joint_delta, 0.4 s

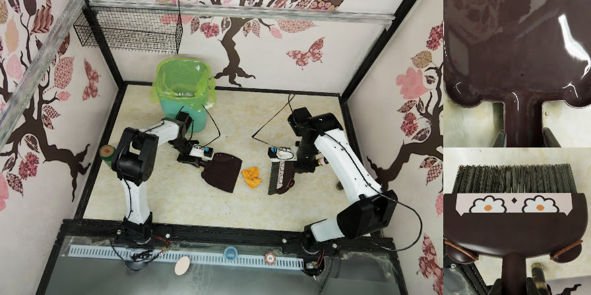R joints 21 84 83 -92 4 -60, 215 -238 202, -3 -8 -100, 99 -17 -1, 21. L joints -16 112 70 -47 29 89, 307 133 26, -12 -46 -88, -96 27 -1, 29. Camera -177 28 983, 51 1 -86, 5 -100 2

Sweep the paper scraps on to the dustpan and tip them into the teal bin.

R612603469526583688479 L500500500500500500471
